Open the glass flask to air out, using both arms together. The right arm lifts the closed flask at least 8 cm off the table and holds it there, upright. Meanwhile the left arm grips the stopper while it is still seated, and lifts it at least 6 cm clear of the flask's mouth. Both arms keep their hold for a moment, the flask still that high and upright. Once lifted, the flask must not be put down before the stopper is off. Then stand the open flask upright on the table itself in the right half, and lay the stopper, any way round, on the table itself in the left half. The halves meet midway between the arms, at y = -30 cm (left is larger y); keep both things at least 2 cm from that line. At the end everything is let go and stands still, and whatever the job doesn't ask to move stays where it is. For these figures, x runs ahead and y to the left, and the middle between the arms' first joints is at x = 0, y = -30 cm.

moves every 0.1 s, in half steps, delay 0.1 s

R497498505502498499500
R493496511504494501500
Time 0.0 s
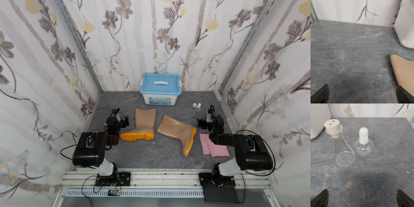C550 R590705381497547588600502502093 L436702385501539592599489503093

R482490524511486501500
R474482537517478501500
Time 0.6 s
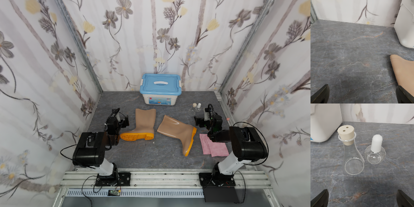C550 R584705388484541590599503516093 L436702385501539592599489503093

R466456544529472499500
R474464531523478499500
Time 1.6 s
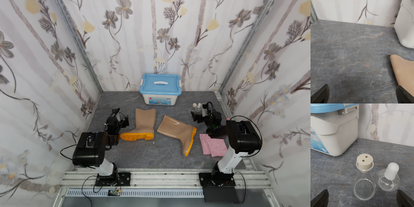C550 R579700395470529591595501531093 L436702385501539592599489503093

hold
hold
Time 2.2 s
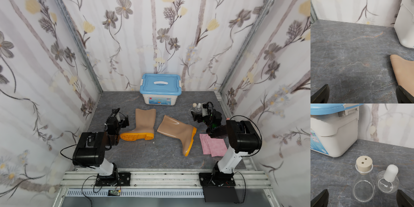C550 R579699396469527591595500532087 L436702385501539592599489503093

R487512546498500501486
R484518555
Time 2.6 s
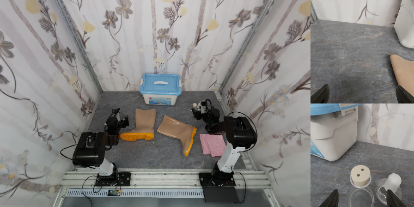C550 R578700402469527591595500533066 L436702385501539592599489503093

R491514524
R497512509
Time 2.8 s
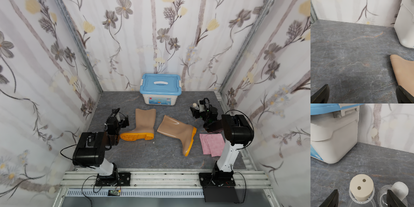C550 R576701406468526591594499534066 L436702385501539592599489503093

R498510501496504501500
R497510499
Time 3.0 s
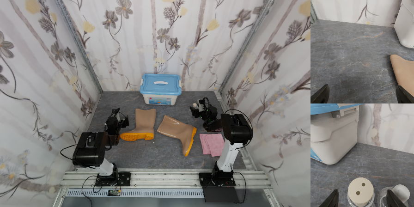C550 R576701408468526591594499534066 L436702385501539592599489503093

R497510499
R497508499
R497506499
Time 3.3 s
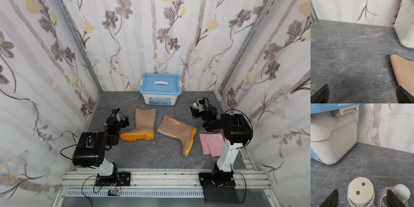C550 R576702408468526591594499533066 L436702385501539592599489503093

R499506498
R501506497
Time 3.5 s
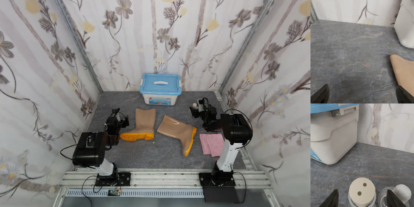C550 R576702408468527591594499533066 L436702385501539592599489503093

R501506497
R501506497
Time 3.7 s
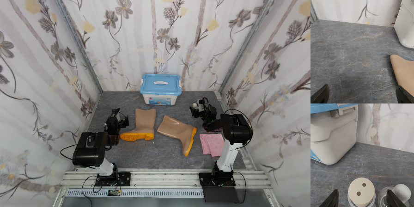C550 R576702408469527591595500532066 L436702385501539592599489503093

R499506498
R499506498
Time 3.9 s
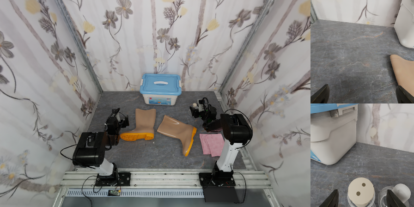C550 R576702408469527591595500532066 L436702385501539592599489503093

R499504498
hold
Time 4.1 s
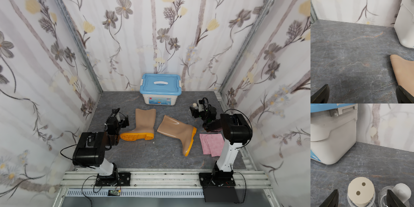C550 R576702408469527591595500532066 L436702385501539592599489503093

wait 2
R499500498500500500493 L500500500500500500493
R499500498500500500493 L500500500500500500493
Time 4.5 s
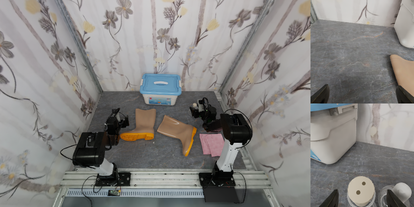C550 R576702408469527591595500532065 L436702385501539592599489503092

R499500498500500500486 L500500500500500500486
R500500500500500500486 L500500500500500500486
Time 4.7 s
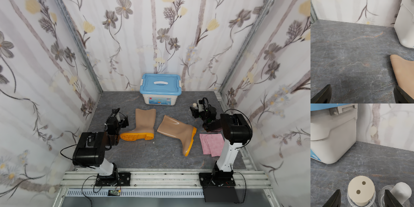C550 R576703408469528591595500532057 L436702385501539592599489503085

R500498500500500500486 L500500500500500500486
R500498500500500500486 L500500500500500500486
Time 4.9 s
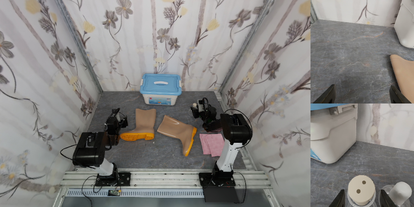C550 R576703408469528591595500532048 L436702385501539592599489503075

R500498500500500500486 L500500500500500500486
R500498500500500500486 L500500500500500500486
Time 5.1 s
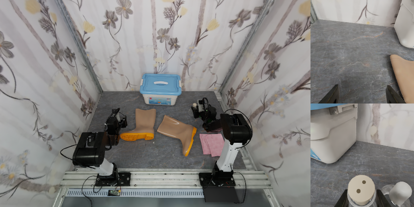C550 R576703408469528591595500532035 L436702385501539592599489503063

R500498500500500500486 L500500500500500500486
R500498500500500500486 L500500500500500500490
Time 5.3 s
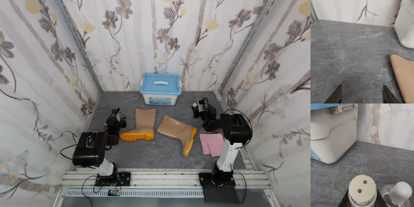C550 R576703408469528591595500532031 L436702385501539592599489503055

R500498500500500500493 L500500500500500500495
R500498500500500500493
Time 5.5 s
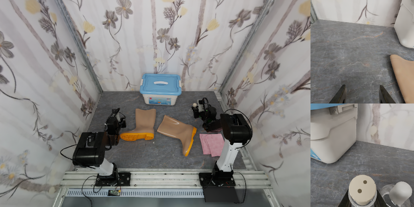C550 R576703408469528591595500532031 L436702385501539592599489503046

R500498500500500500493
hold
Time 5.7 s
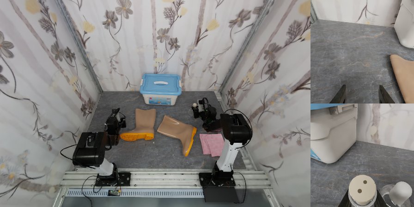C550 R576703408469528591595500532031 L436702385501539592599489503045

hold
R500486500500498500490 L506490500500504500500
R498476501500496500490 L510478499501510502500
R496444499500490500490 L525446499503524503500
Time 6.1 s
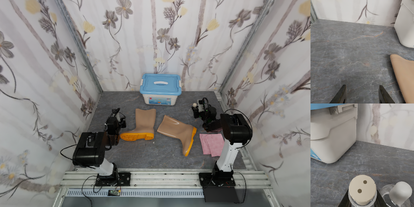C550 R576703408469528591595500532031 L436702385501539592599489503045

R494414500502486499490 L540410502508538506500
R488376502506478500490 L558382505511552507500
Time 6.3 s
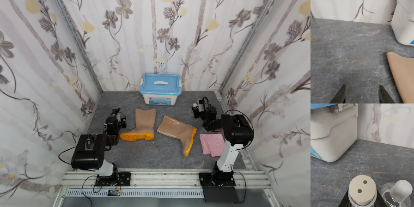C550 R575702407468531589594502533031 L439700384506540592599489498045

R487350504510474499490 L568376504509560508500
R471348494510466499490 L582396493502566508500
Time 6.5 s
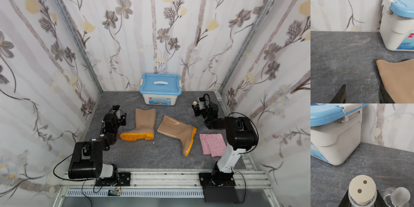C550 R574693407464531588593503537031 L442689385516535592599491486045

R452362481508458498490 L592416486497570509500
R414400460504444499490 L600432479494572508500
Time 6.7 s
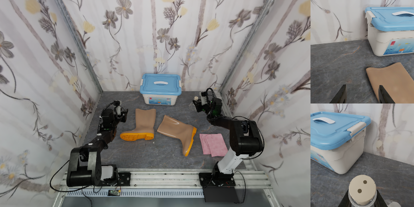C550 R573681407459528587590502543031 L448679386530533590595494471045

R388428445501436497490 L606436477495572506500
R364458434501430497490 L616440474497572505500
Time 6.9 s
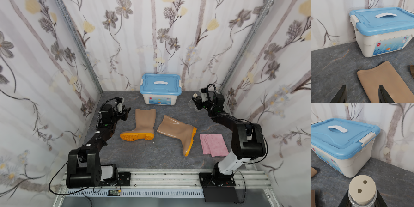C550 R568674405449528581585502552031 L453674385543534584590495456045

R347470426504428499490 L624448474499574503500
R345470425509428501490 L626464475497574503500
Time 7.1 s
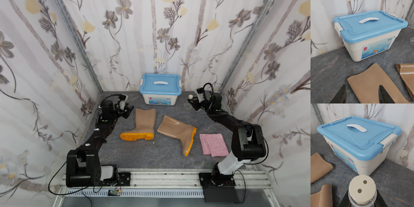C550 R557674401437531571575504566031 L461668384556534576581497442045

R350466428511428503490 L624472474496574501500
R358462433514430504490 L626476473498572501500
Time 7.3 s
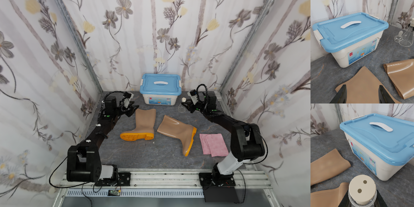C550 R545674394425532558563506578031 L470665384568535565570497428045

R361468439514432504490 L627476471500572500500
R380482445509440503490 L629478470499572498500
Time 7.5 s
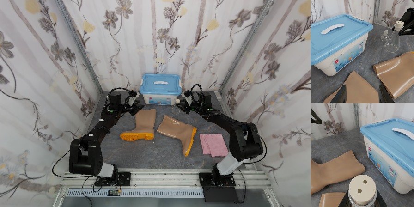C550 R533671389416530545549504587031 L480664383578536552556496418045

R398490450508448504490 L627478471499570498500
R430490465508462504490 L614480470499566498500
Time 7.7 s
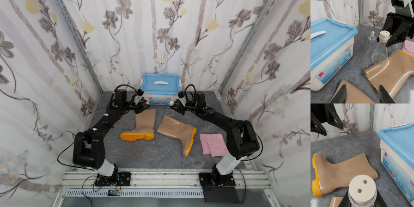C550 R523672385410530533536504593031 L490662382586536538541496409045

R452486475509470503490 L604482470499560498500
R473482487509480503490 L573486471497548499500
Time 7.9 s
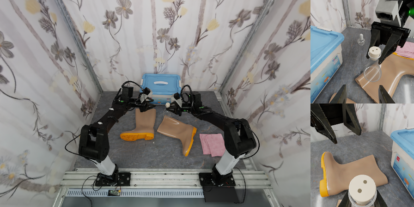C550 R518672382408530525528505596031 L499661381590536524527497404045

R486480494509486503490 L550488472497536497500
R491482499508490504490 L526492475497524497500
